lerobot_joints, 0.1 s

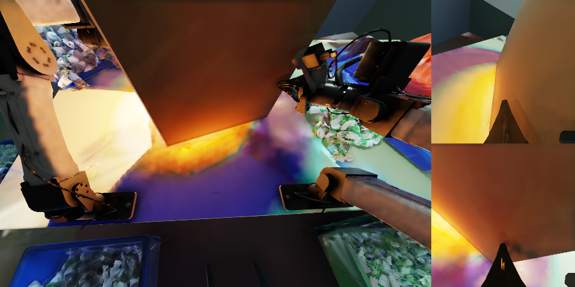R joints -4 53 24 0 -42 -41, 283 -215 174, 69 63 -36, 73 -61 32, 0. L joints 6 141 122 -56 76 50, 522 200 156, 16 -96 -24, -88 -25 40, 0. Camera -34 -5 452, 45 -4 -89, -5 -100 2
{"right_j1.pos": -3.8, "right_j2.pos": 52.8, "right_j3.pos": 23.5, "right_j4.pos": -0.1, "right_j5.pos": -42.5, "right_j6.pos": -40.8, "right_grip.pos": 0, "left_j1.pos": 6.0, "left_j2.pos": 141.4, "left_j3.pos": 121.9, "left_j4.pos": -55.5, "left_j5.pos": 75.7, "left_j6.pos": 50.5, "left_grip.pos": 0}

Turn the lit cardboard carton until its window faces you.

{"right_j1.pos": -8.3, "right_j2.pos": 58.8, "right_j3.pos": 28.6, "right_j4.pos": 0.7, "right_j5.pos": -46.7, "right_j6.pos": -42.1, "right_grip.pos": 0, "left_j1.pos": 4.9, "left_j2.pos": 137.0, "left_j3.pos": 115.8, "left_j4.pos": -62.5, "left_j5.pos": 81.2, "left_j6.pos": 57.4, "left_grip.pos": 0}
